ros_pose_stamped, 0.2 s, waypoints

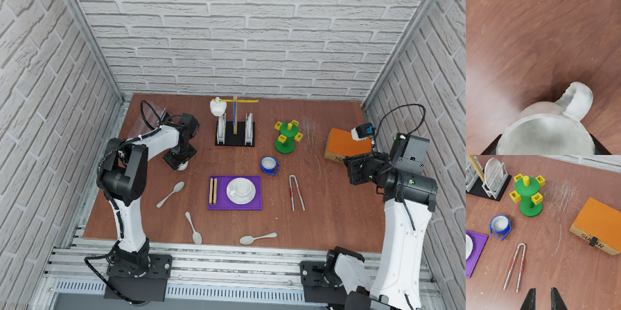R 251 -310 293, 69 21 -70, 29 -96 0, 15. L 382 233 41, 17 19 -97, 77 -64 1, 65. Camera -150 -5 932, 54 3 -84, 4 -100 -1
right_pose: {position: {x: 0.2509, y: -0.3100, z: 0.2927}, orientation: {x: -0.911, y: -0.136, z: -0.385, w: 0.059}}
right_gripper: {position: 0.0147}
left_pose: {position: {x: 0.3823, y: 0.2333, z: 0.0406}, orientation: {x: -0.898, y: -0.422, z: -0.117, w: 0.051}}
left_gripper: {position: 0.0648}

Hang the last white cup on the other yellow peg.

right_pose: {position: {x: 0.2511, y: -0.3099, z: 0.2930}, orientation: {x: -0.910, y: -0.137, z: -0.386, w: 0.060}}
right_gripper: {position: 0.0151}
left_pose: {position: {x: 0.3817, y: 0.2335, z: 0.0543}, orientation: {x: -0.898, y: -0.422, z: -0.117, w: 0.051}}
left_gripper: {position: 0.0603}
